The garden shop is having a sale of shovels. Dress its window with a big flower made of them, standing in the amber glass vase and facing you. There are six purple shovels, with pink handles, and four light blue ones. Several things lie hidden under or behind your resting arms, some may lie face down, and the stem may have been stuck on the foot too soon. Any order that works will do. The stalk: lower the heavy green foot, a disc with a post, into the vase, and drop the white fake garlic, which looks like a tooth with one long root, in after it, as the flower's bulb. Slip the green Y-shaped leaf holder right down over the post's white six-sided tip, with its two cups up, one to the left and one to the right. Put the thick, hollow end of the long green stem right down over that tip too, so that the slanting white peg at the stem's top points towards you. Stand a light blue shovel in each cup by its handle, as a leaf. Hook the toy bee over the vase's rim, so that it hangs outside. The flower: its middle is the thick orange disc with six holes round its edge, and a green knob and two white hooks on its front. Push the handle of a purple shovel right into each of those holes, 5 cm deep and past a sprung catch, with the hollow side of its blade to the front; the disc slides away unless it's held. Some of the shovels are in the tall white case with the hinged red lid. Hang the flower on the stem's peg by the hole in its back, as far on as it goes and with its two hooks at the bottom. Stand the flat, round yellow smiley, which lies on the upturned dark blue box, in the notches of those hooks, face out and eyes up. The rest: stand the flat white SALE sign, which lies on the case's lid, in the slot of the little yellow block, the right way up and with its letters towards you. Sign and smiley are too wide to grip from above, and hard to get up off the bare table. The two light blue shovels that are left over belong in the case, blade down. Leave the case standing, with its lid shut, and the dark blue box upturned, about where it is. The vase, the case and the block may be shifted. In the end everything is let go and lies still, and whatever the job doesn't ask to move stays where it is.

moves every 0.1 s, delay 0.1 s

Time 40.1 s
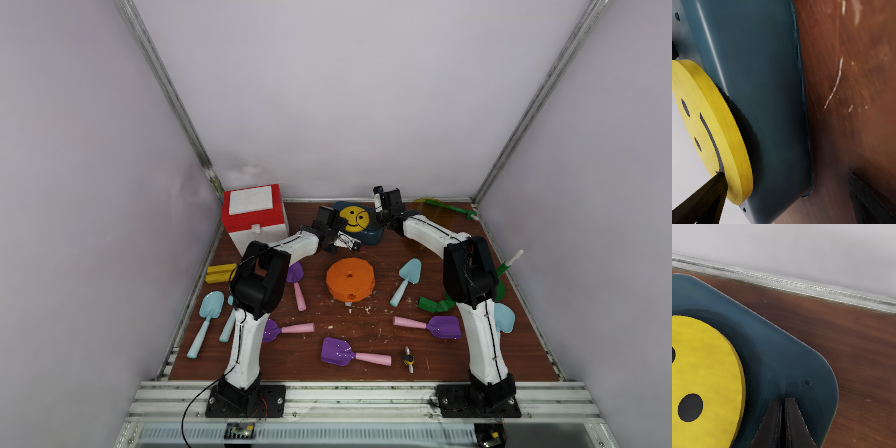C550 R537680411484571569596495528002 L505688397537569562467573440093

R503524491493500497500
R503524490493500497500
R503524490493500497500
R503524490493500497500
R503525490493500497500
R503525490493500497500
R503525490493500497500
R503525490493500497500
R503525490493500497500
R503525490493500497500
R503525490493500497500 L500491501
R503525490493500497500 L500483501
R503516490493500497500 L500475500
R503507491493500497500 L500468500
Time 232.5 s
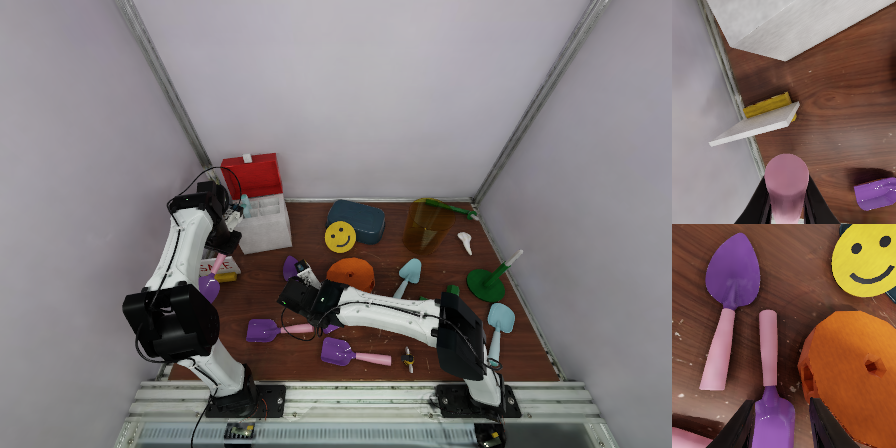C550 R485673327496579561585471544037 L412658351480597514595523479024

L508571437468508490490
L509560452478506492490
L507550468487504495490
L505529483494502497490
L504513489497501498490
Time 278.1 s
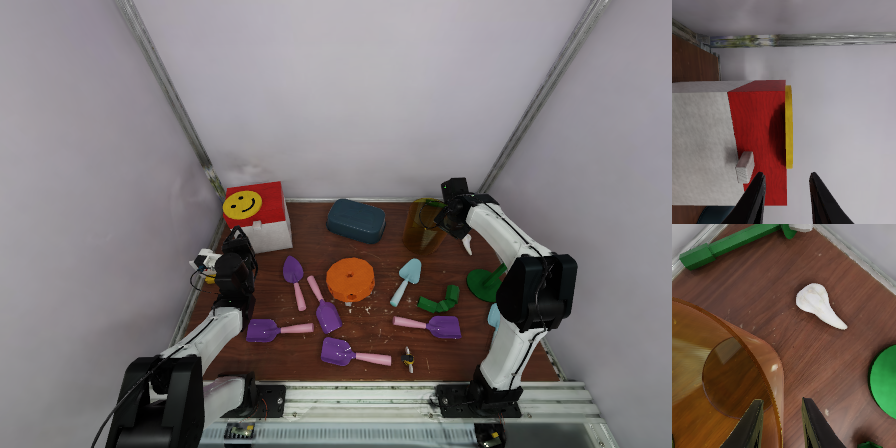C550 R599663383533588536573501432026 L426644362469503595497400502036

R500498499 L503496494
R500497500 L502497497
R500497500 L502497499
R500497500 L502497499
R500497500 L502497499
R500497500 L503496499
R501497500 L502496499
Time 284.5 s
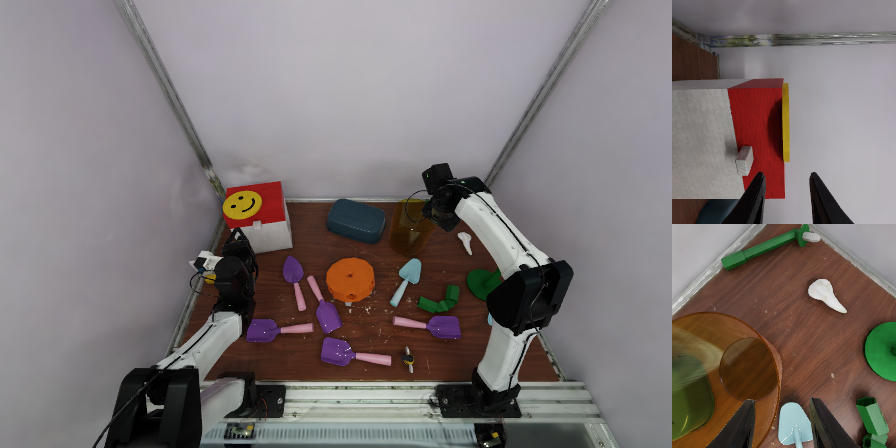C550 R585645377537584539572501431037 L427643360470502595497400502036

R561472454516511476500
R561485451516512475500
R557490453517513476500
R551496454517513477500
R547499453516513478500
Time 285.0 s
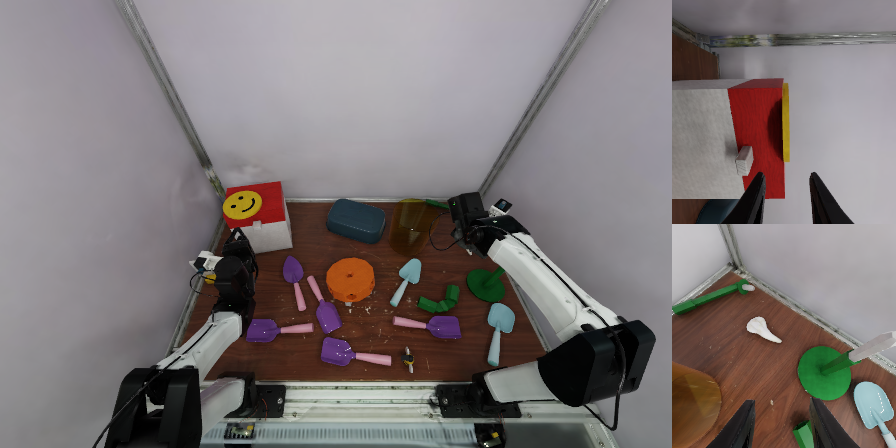C550 R605642355562566543562493422037 L427643360470502595497400502036

R538499461514512481500
R530497469513510484500
R518492485510507489500
R511492494506505493500
R506490501504503496500
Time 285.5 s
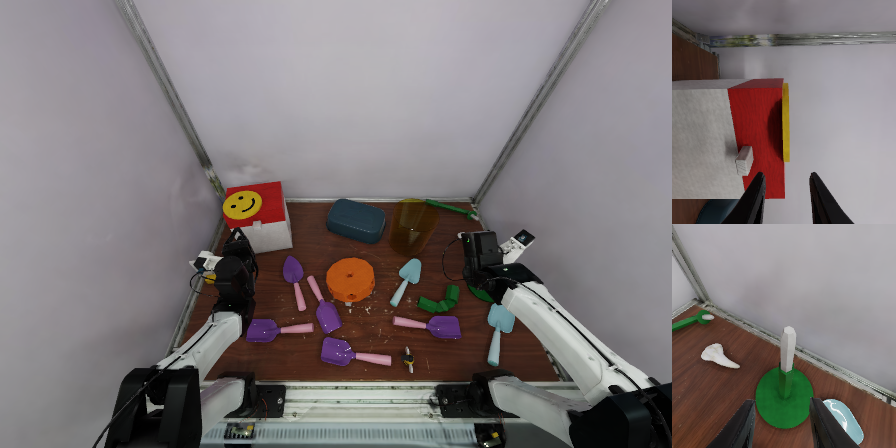C550 R617645340577548543552493415037 L427643360470502595497400502036

R505494501502502497500
R504496500501501498500
R504496499
R503497499
R502498499
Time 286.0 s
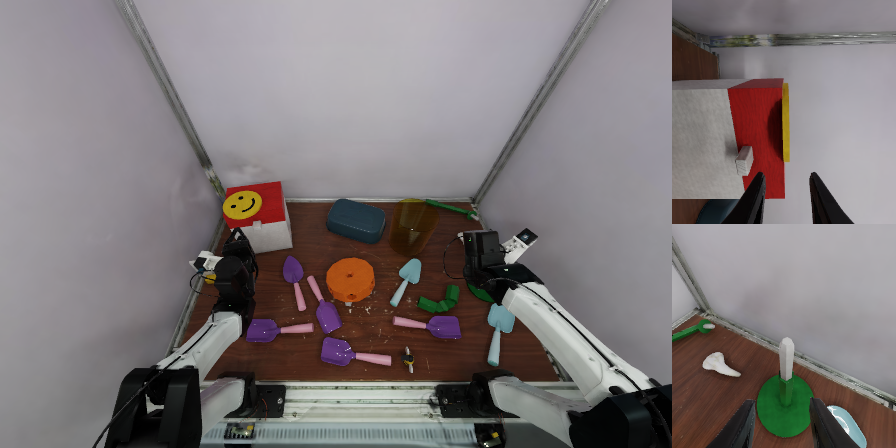C550 R618644340578545543551495414037 L427643360470502595497400502036

hold
hold
hold
hold
R507504504500501500500
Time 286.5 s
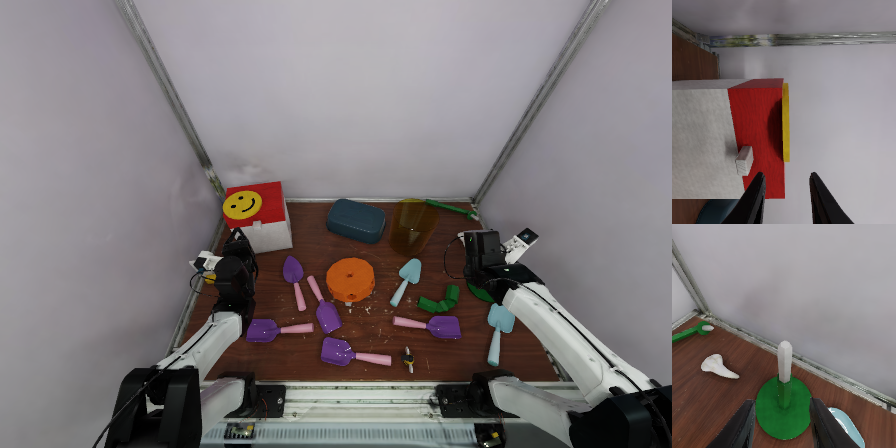C550 R618643340579544543550494414037 L427643360470502595497400502036

R515508508500503499500
R520512511
R518515515
R514514516499499500500
R510511517
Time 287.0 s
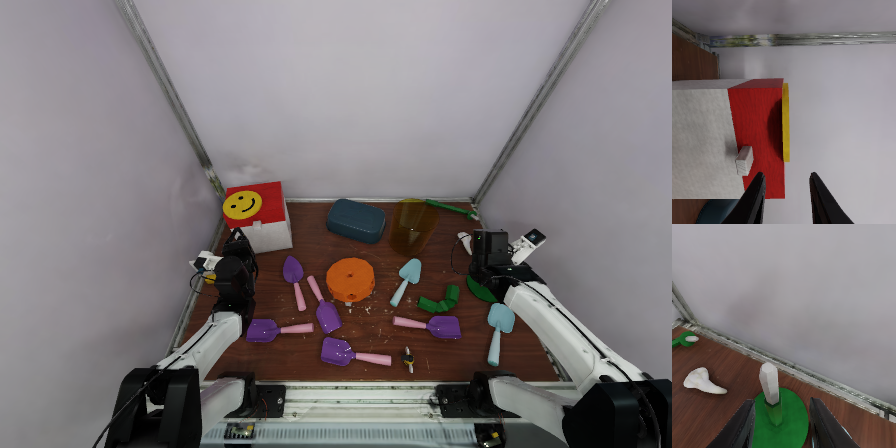C550 R626645341582542538545493411037 L427643360470502595497400502036

R505510515500497502500
R503510513500496502500
R503510512499496502500
R503511511499496502500
R503512512499497502500
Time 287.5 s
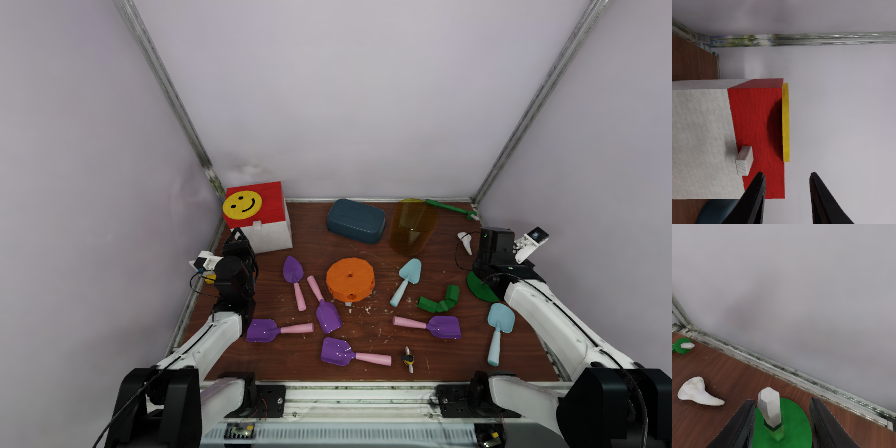C550 R630646344583541538544494410037 L427643360470502595497400502036

R503512512499497502500
R502512511499497502500
R500510509499496502500
R498509508499496502500
R496508507499496503500
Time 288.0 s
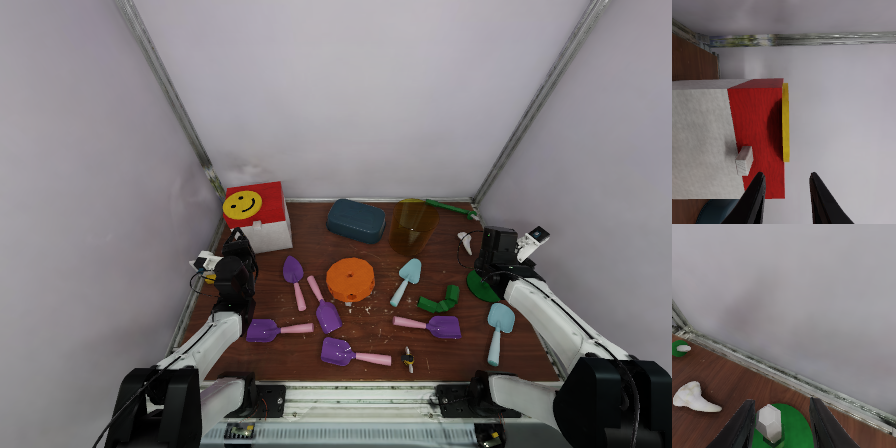C550 R632648345583541538544493410037 L427643360470502595497400502036

R496508506499497503500
R496508506499497503500
R497508506499497502500
R497507505499498502500
R498505503
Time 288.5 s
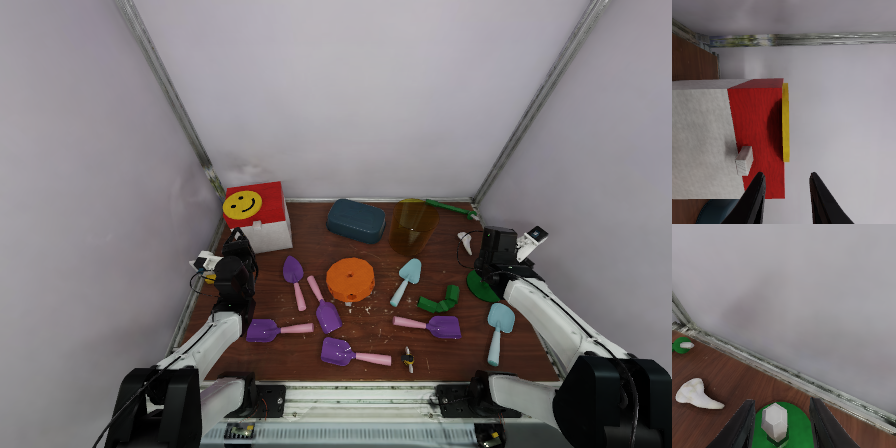C550 R632649346582542539546493411037 L427643360470502595497400502036

R499503502
hold
hold
hold
hold
R500499500500500500462
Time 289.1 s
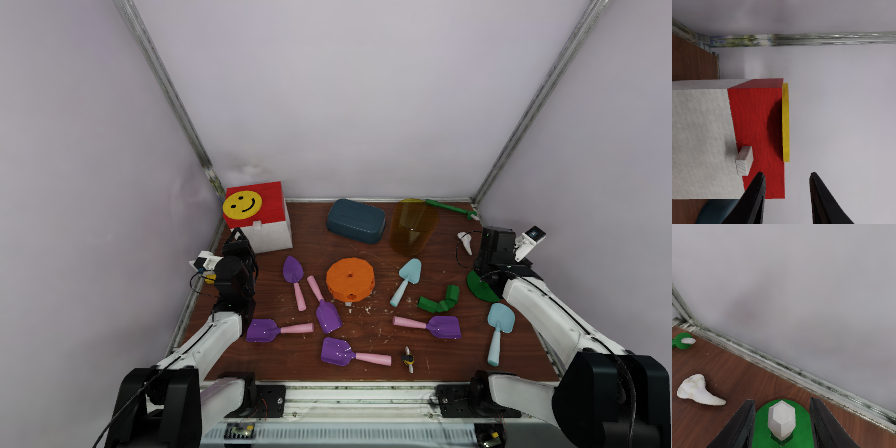C550 R631650347581543540547493412037 L427643360470502595497400502036

R500499500500500500462
R500499500500500500485
R500499499500500500487
R500499499500500500487
R500499499500500500487
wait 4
R502487499502502498490
R504475498505503497490
R504456497506504497490
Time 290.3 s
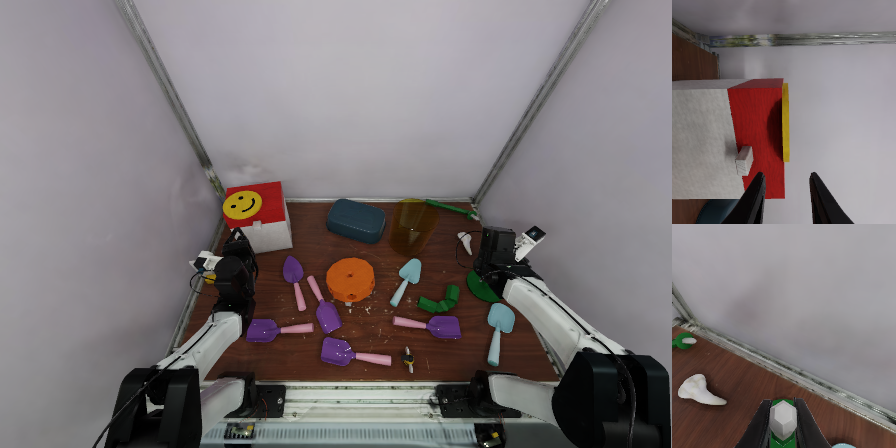C550 R631650347581543540547493412014 L427643360470502595497400502036

R505437495507504496490
R505419495508504496490
R506422497512505494490
R507410499516505494490
R508424498517505493490
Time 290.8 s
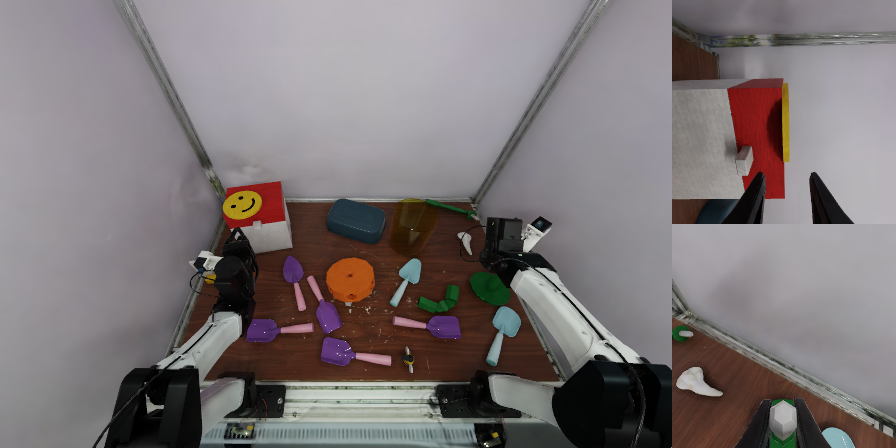C550 R630642346579549537548487413014 L427643360470502595497400502036

R507416497515505494490
R507429496515505494490
R507418496513505494490
R506412498512504495490
R507422498512504495490
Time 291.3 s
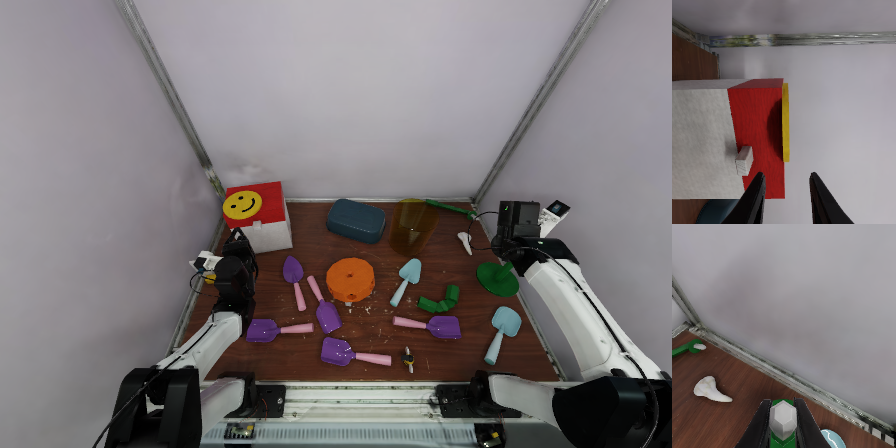C550 R630627346579549538549488414014 L427643360470502595497400502036

R506420499511504496490
R505429499509503496490
R504430499506503497490
R505443496509503496490
R506455493510504495490
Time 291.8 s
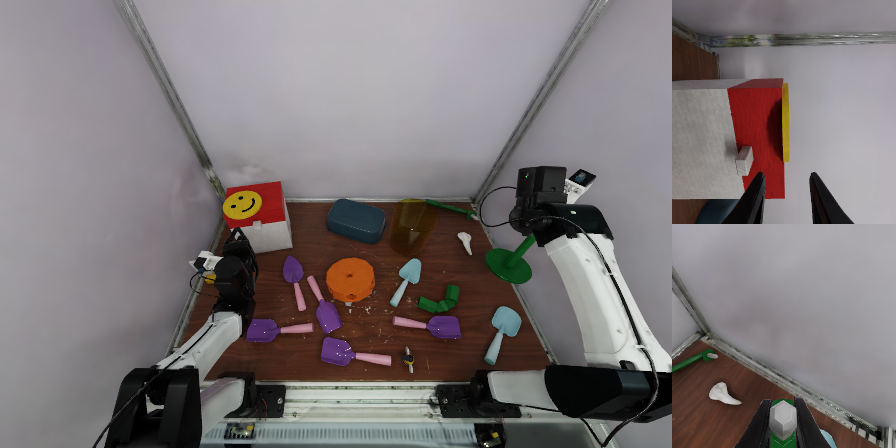C550 R630609349577550538550488415014 L427643360470502595497400502036

R506467493510504495490
R506468494510504495490
R507466496512504495490
R507463498514505494490
R507464499514505494490
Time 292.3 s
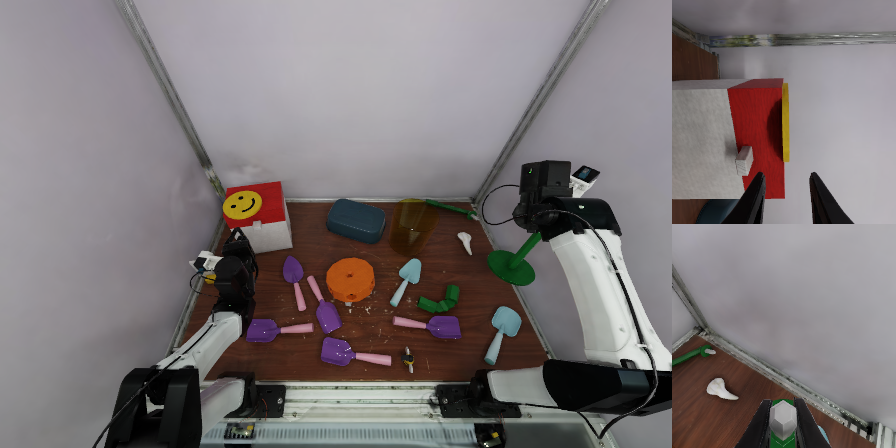C550 R629607347577552537551485415014 L427643360470502595497400502036

R507469499513504494490
R506476499510504495490
R504483498507503497490
R502488497505502498490
R501492497504501499490
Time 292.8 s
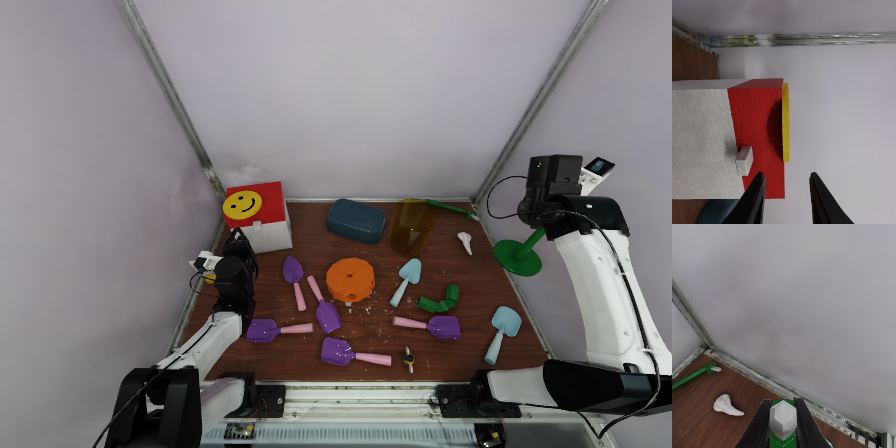C550 R631601348580545539548491413014 L427643360470502595497400502036

R500495499503500500490
hold
R499502502
R499503502
R499503502
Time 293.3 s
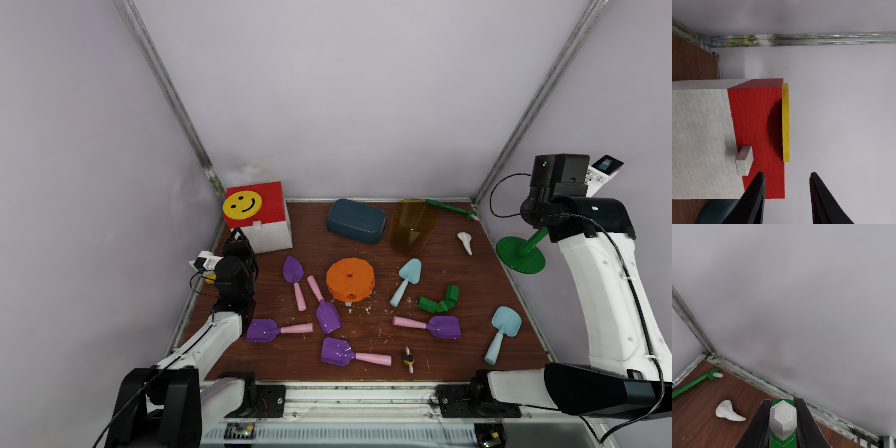C550 R631598347581543540547493412014 L427643360470502595497400502036

R489503511500494501490
R478502520500489500490
R468502529500483500490
R461503536500480501490
R465505534500481502490
R465507535499481502490
R463509538498479502490
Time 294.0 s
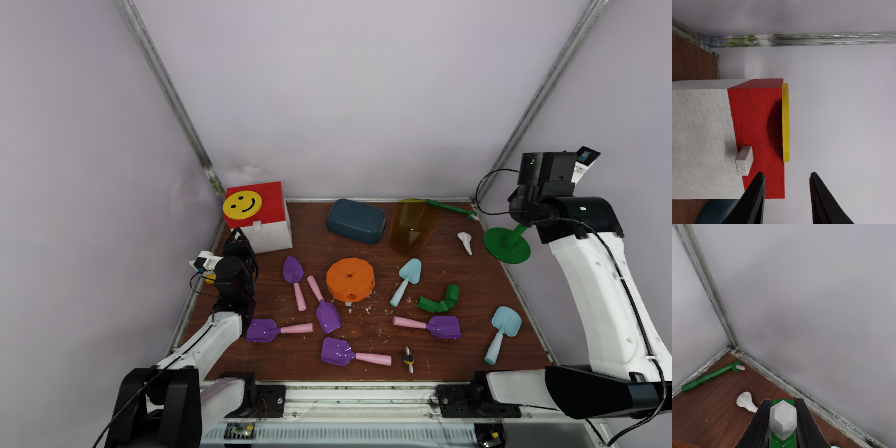C550 R621596353574541553560494420014 L427643360470502595497400502036

R465510537497481501490
R461510541498479502490
R458509543499477502490
R461506540500479502490
R458503541501478502490
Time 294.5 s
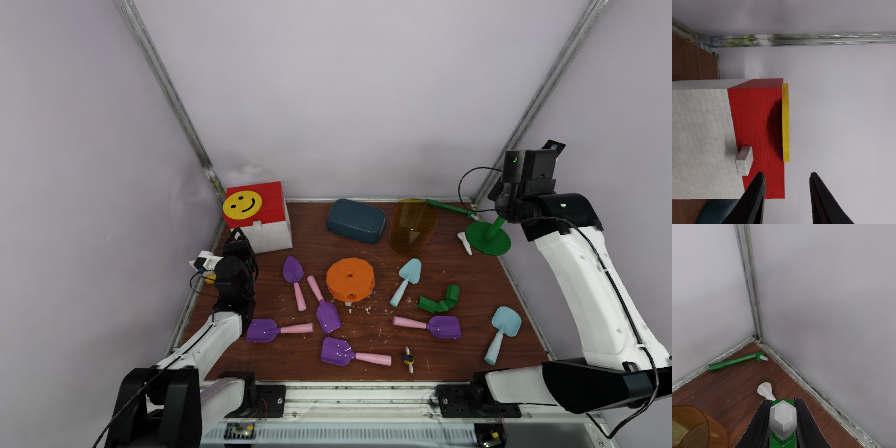C550 R611598362563543565574491434014 L427643360470502595497400502036

R456501542501477502490
R459499539501478502490
R456497540503477503490
R453495540503476503490
R456494537504477503490
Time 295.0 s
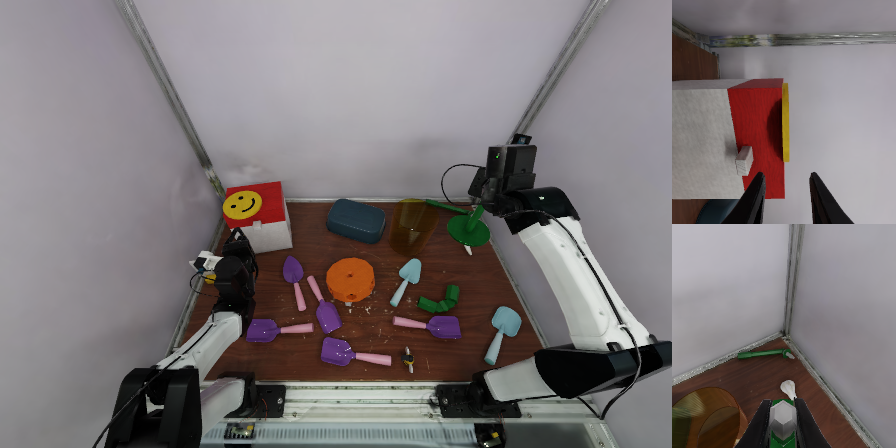C550 R600600372550544575586489450014 L427643360470502595497400502036

R453493539504476503490
R450493540504474503490
R454492537504476503490
R452491536505476503490
R453491533505476504490
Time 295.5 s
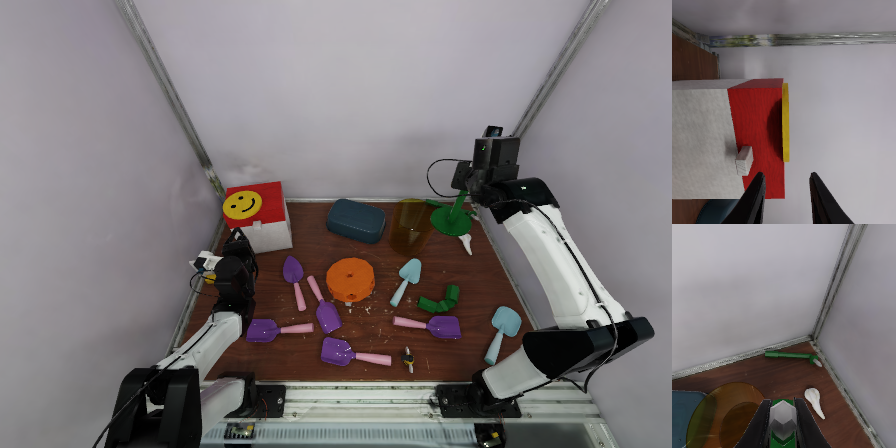C550 R588601382534546582594489468014 L427643360470502595497400502036

R455490531505477503490
R459489528505479504490
R462488525505481504490
R465487522506482504490
R467488518505484504490
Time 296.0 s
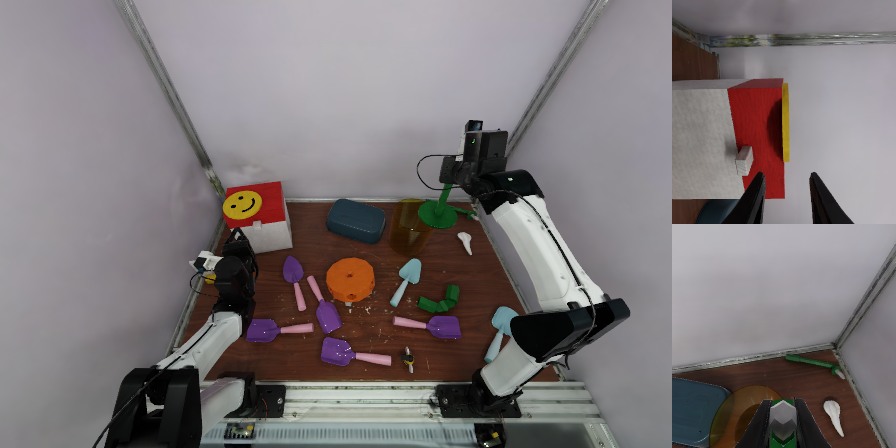C550 R580601389521547586598489482014 L427643360470502595497400502036

R469490516505485504490
R470490515505485504490
R470491515504485504490
R470490515505485504490
R471489514505486504490
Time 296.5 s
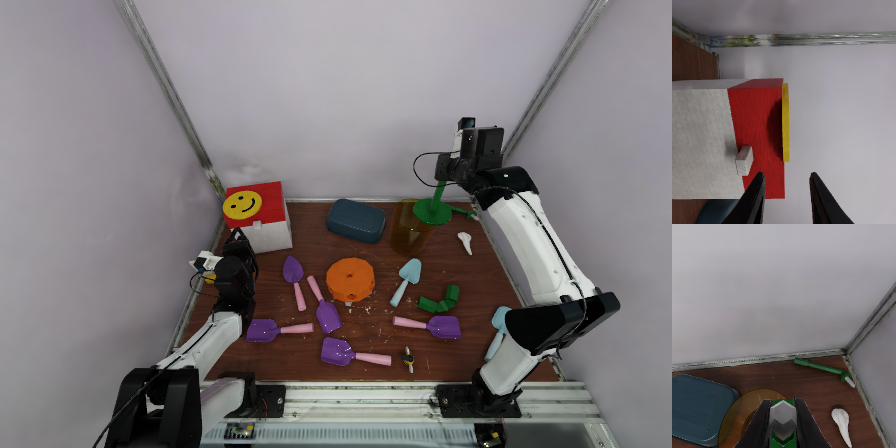C550 R577601392516546587599489488014 L427643360470502595497400502036

R473490511505487504490
R475490510505488504490
R477490508505489504490
R478489508505490504490
R478489508505490504490
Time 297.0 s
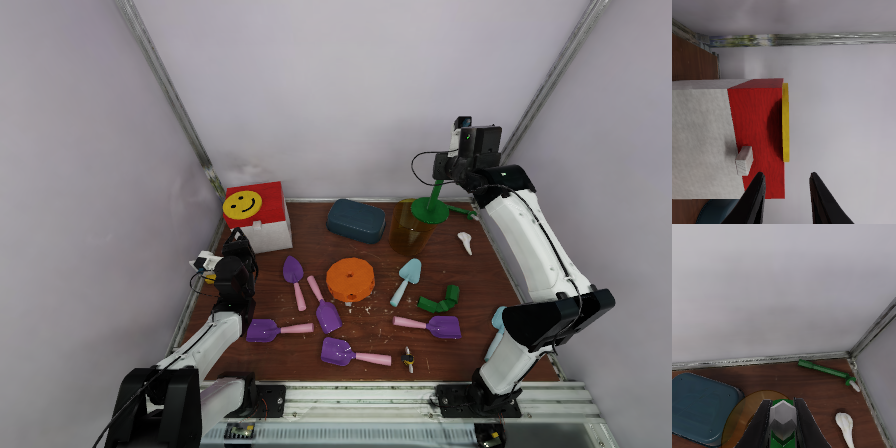C550 R575601393513547588599489491014 L427643360470502595497400502036

R478489508505490504490
R480490507505491504490
R484491506504492504490
R489492505503494503490
R494494503502497502490
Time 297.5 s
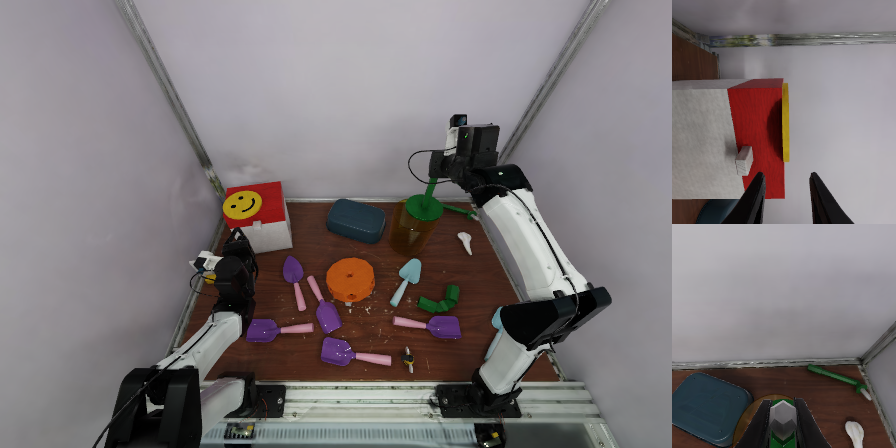C550 R571600394506545589600492498014 L427643360470502595497400502036

R498497501
hold
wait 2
R500509499
R498517500
R498528500
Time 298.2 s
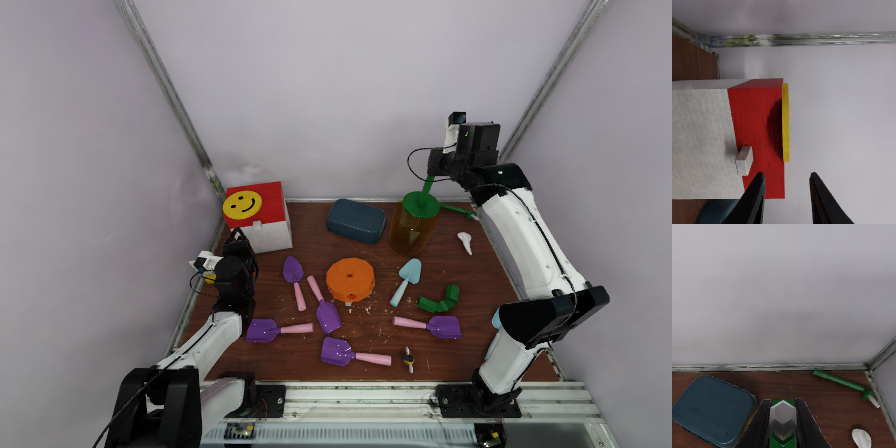C550 R569600396503543590600493500014 L427643360470502595497400502036

R499533496
R501530491
R503521489504501501490
R503515490507501502490
R503513492509501502490
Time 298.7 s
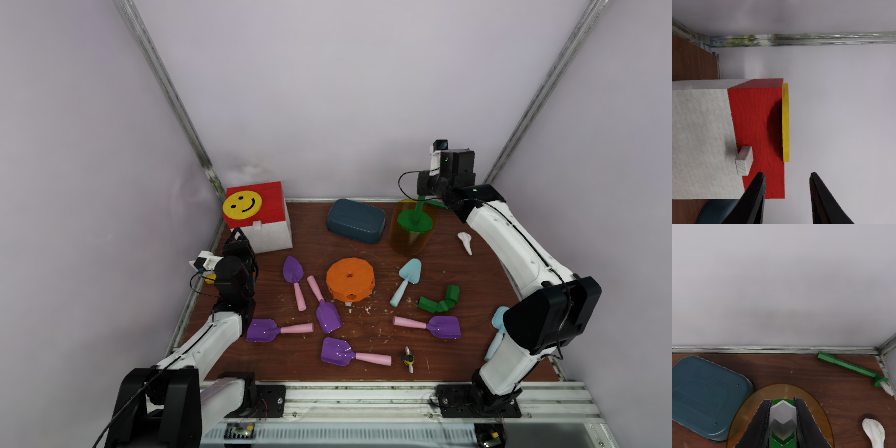C550 R568621397504550587600491501014 L427643360470502595497400502036

R503505494509501502490
R502510494507501502490
R502515494507501502490
R502512493506501502490
R502518492505501502490
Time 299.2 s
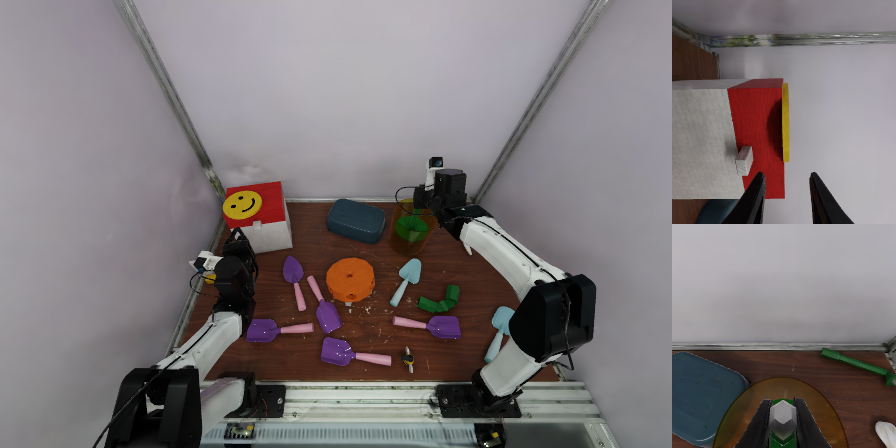C550 R568633397504547588600492500014 L427643360470502595497400502036

R502518493504501502490
R502515494505500502490
R501513494504500501490
R501512495504500501490
R501511496504501501490
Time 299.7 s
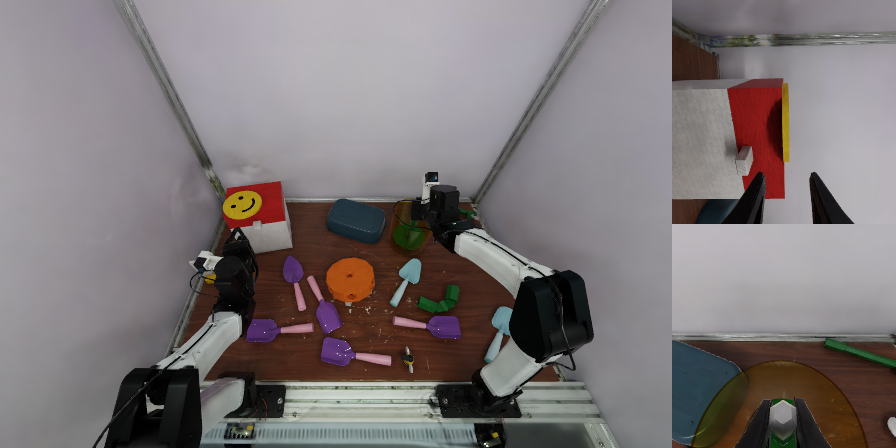C550 R569644396504546589600492500014 L427643360470502595497400502036

R501510497503501501490
R501511496
R501512497
R502514497
R502516497
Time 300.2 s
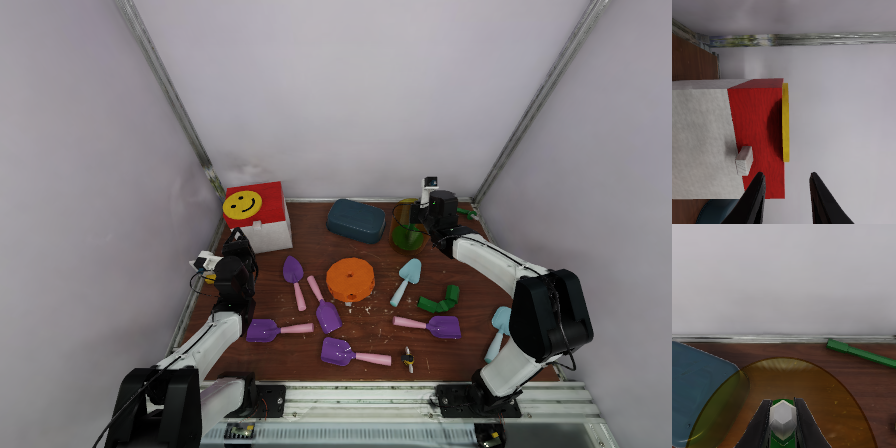C550 R568646396503543590600492500014 L427643360470502595497400502036

R502518497
R502519497
R502518498
R502516498
R502513497
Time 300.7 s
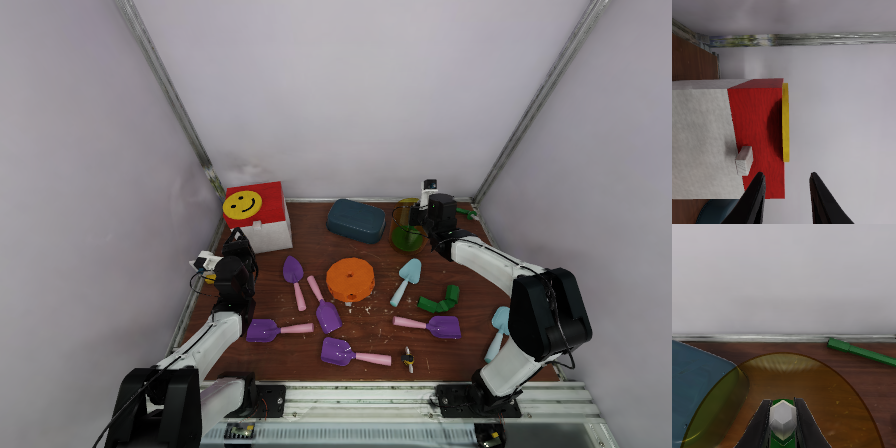C550 R568649395503542591600492500014 L427643360470502595497400502036

R502512497
R502512497
R502511497
R502511496
R502511496497501500490
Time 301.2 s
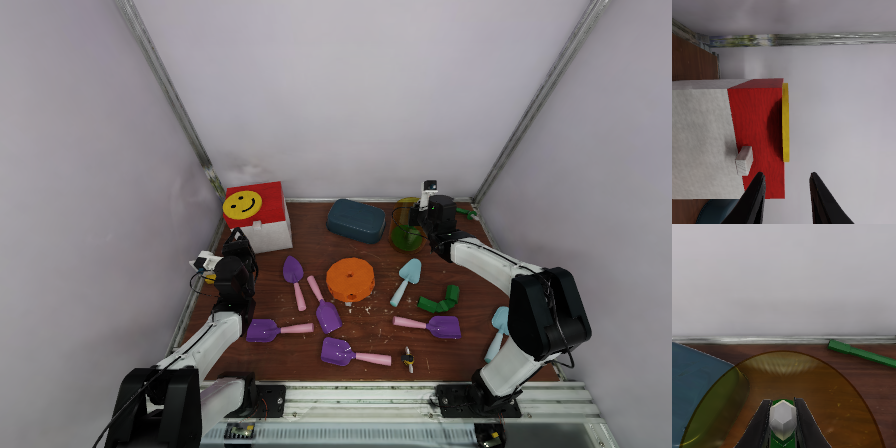C550 R568649396503540592600493500014 L427643360470502595497400502036

R502511496496501500490
R502512496496501500490
R502512496496500500490
R502511496496500500490
R502511497496500500490
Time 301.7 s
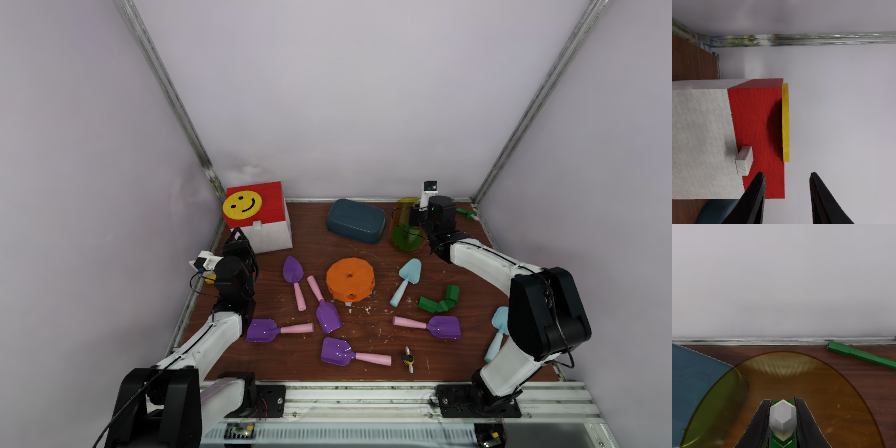C550 R568649396503539592600493500014 L427643360470502595497400502036

R501511496495500500490
R501511496495500500490
R500510496496500500490
R500510496496500500490
R500510497496500500490
R501510497496500500490
R501510497496500500490
R500510497496500500490
R499510497496500500490
R499510497496499500490
R500510497496499499490
R500509497496500499490
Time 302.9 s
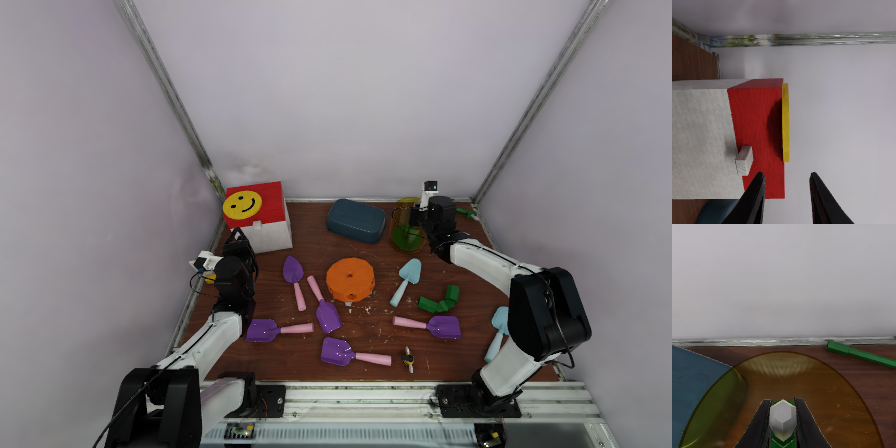C550 R569649396504539592600493499014 L427643360470502595497400502036

R499509497496499499490
R500509497496499499490
R501509498497500499520
R499508498497499499520
R499508499497499499517
R499497502
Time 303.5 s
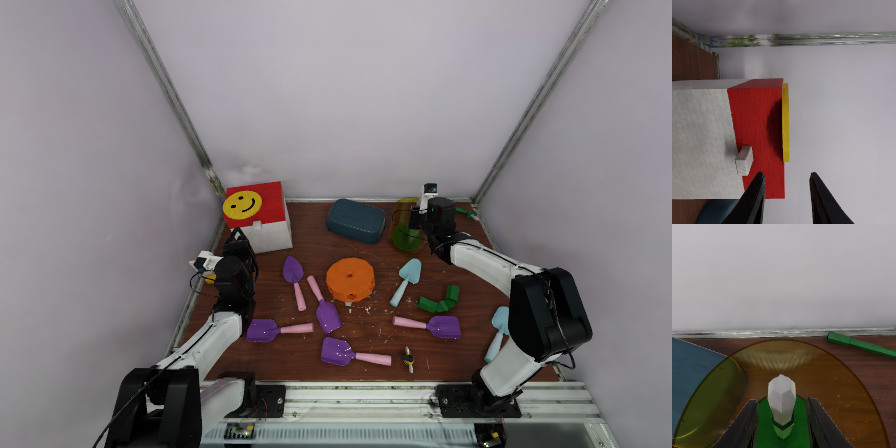C550 R569652394504544590600494499032 L427643360470502595497400502036

R499491505504499499500
R499491505504500499500
R499487498504500499500
R499485490504500499500
R500482483504500499500
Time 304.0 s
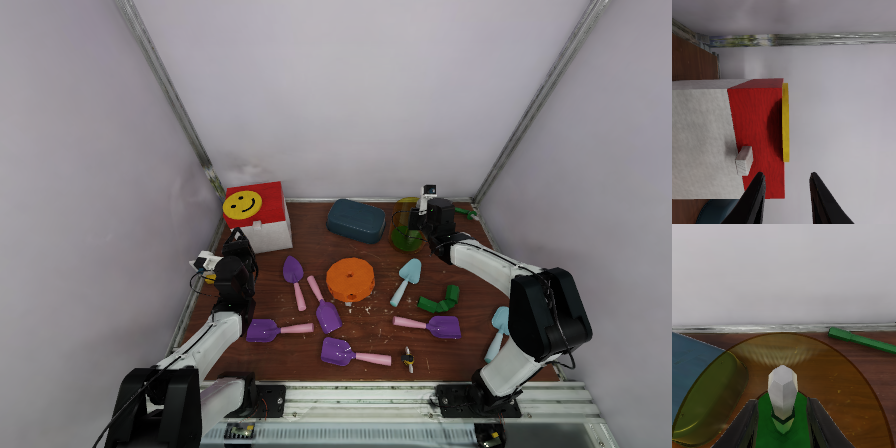C550 R569653394503545589600494499033 L427643360470502595497400502036

R500481479503500499500
R499482481503500499500
R501489485
R502497486
R502499487
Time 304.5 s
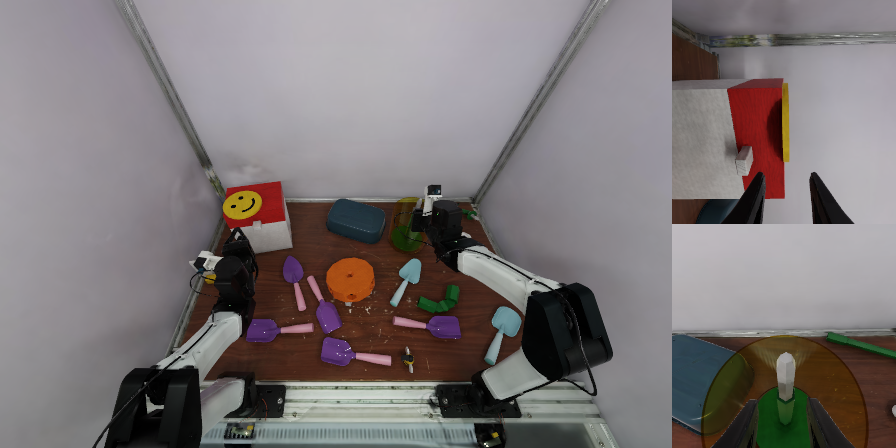C550 R568647388502541591600495500033 L427643360470502595497400502036

R502499487
R501496488
R502496488
R502497490
R502499492
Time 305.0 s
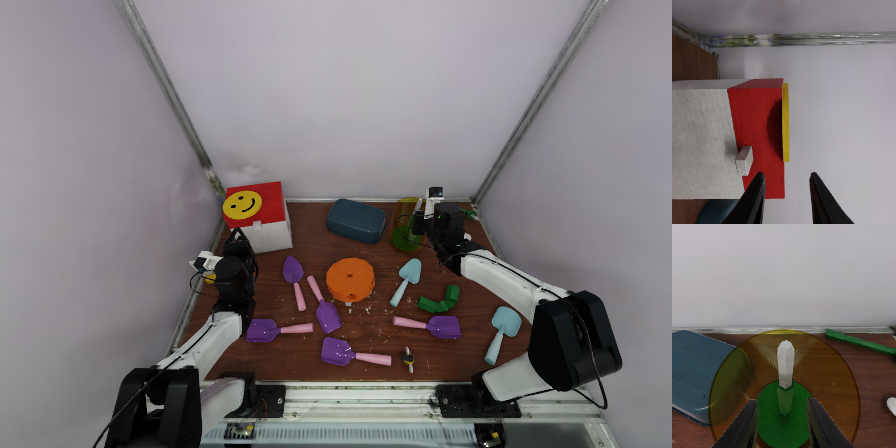C550 R568646384502542591600494501033 L427643360470502595497400502036

R502500494
R502501495
R502501495
R502500496
R502500496
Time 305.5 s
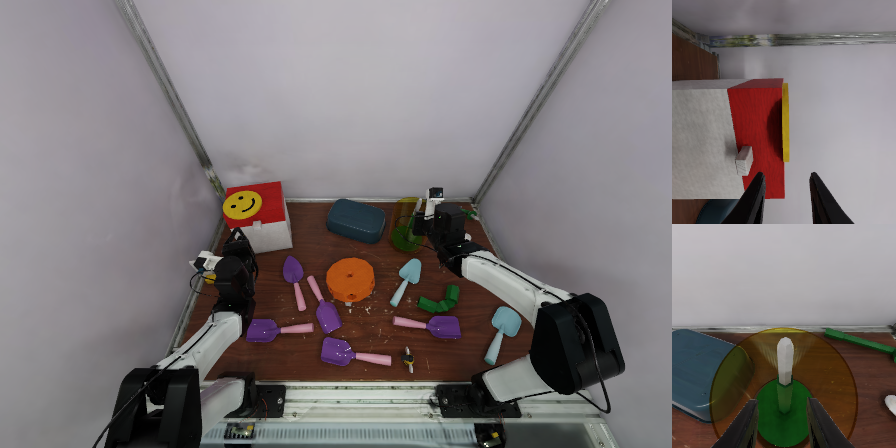C550 R568646383502542591600494501033 L427643360470502595497400502036

R502499497
R501500498
hold
hold
hold
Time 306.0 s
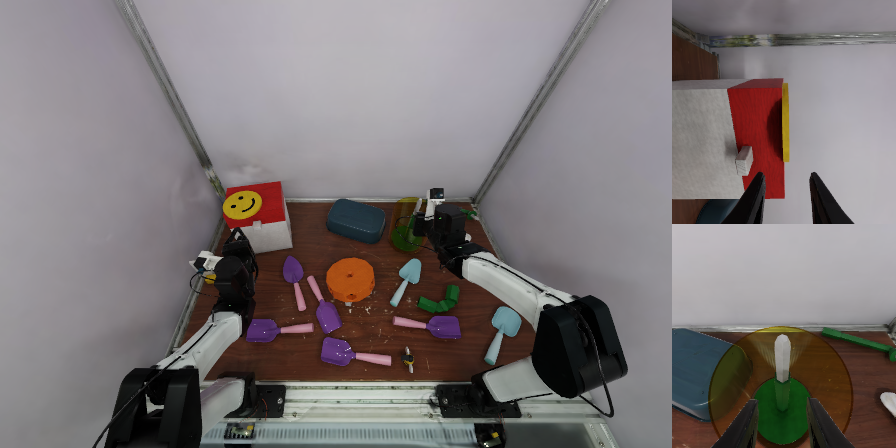C550 R569645382504542591600493499033 L427643360470502595497400502036

hold
hold
R511492500497501498527
R522484499494502495527
R544476498487504491513
R563468497484506488500
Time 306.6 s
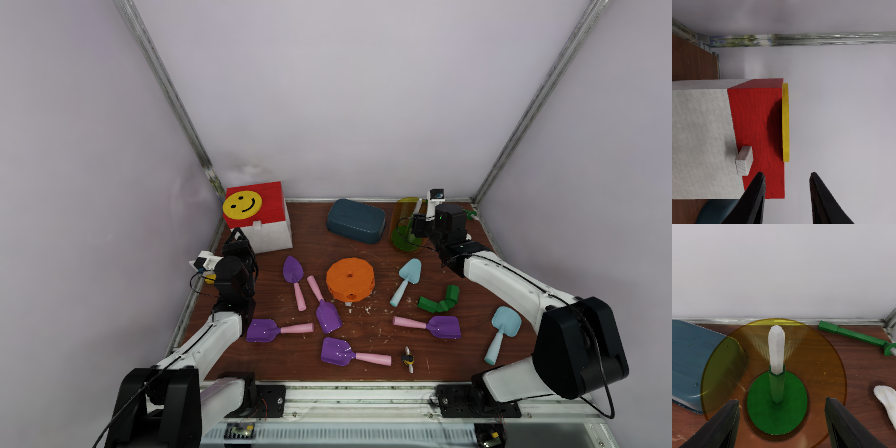C550 R572646382506547588599489499059 L427643360470502595497400502036

R572489498479506488500
R571518496474504488500
R561551500471501490500
R552573506471500493500
R544581508475499496500
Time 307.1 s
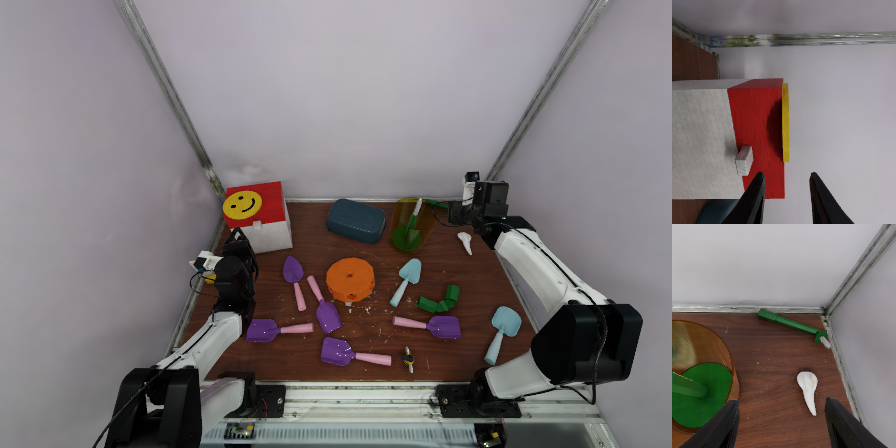C550 R601642384525562575596474490059 L427643360470502595497400502036

R540576510480498498500
R537569511486498499500
R536568511489498500500
R529559510492498500500
R522553507494498501500
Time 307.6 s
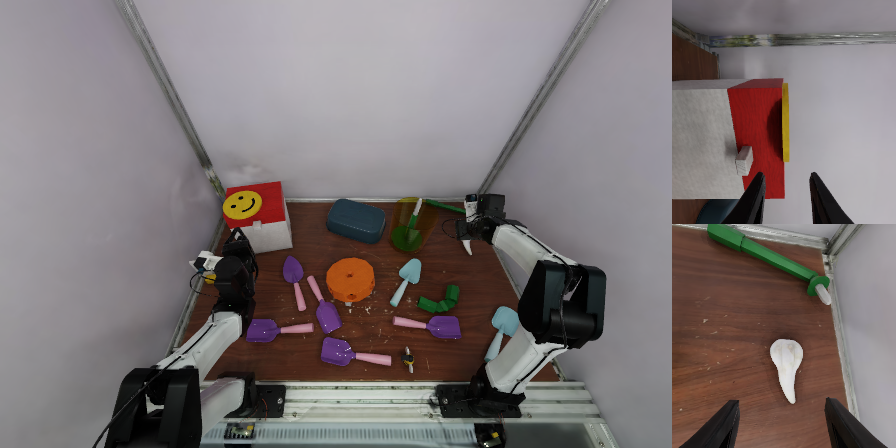C550 R618671385529578555595468495059 L427643360470502595497400502036

R512534506497498501500
R505519507
R501510507
R500509506
R500510504
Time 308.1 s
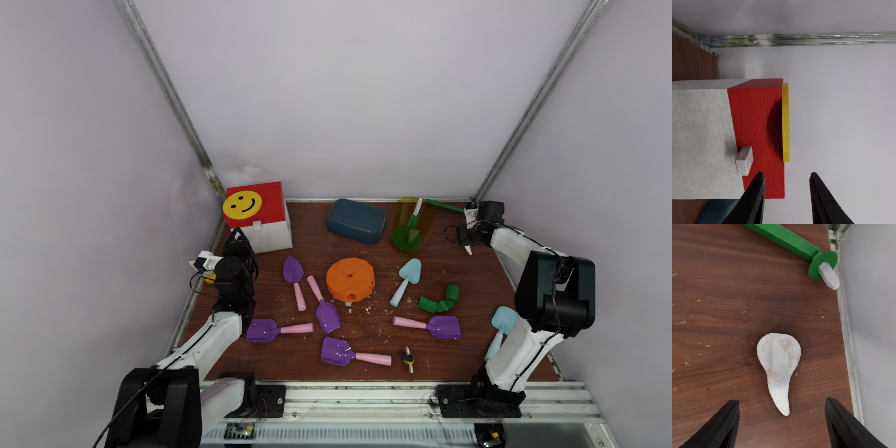C550 R622680386529580553594467497059 L427643360470502595497400502036

R500511504
R500510503
R501508502
R502502501
R501498501
